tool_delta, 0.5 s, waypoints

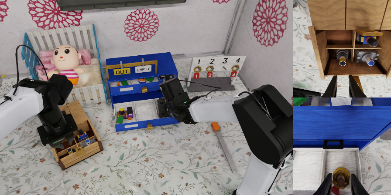R 80 683 557, -12 70 70, 99 0 17, 34. L -259 642 365, 0 100 0, 85 0 52, 21. Camera 745, 0 76 66, 100 0 0

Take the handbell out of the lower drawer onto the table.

R500500500500500500466 L500500500501499500499
